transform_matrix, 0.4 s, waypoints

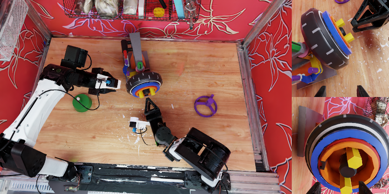R 313 -36 120, 94 34 0, -7 18 98, 49. L 342 112 221, 19 -68 -71, -93 11 -36, 37. Camera 24 -38 890, 38 2 -93, 5 -100 -1
right matrix: -0.335 -0.065 0.940 0.313 0.922 0.183 0.341 -0.036 -0.195 0.981 -0.001 0.120; gripper: 0.049
left matrix: -0.318 -0.929 0.191 0.342 -0.725 0.108 -0.681 0.112 0.611 -0.355 -0.707 0.221; gripper: 0.037

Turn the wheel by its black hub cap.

right matrix: -0.327 -0.090 0.941 0.314 0.931 0.142 0.337 -0.037 -0.164 0.986 0.037 0.133; gripper: 0.048
left matrix: -0.318 -0.929 0.190 0.343 -0.725 0.109 -0.680 0.113 0.611 -0.354 -0.708 0.221
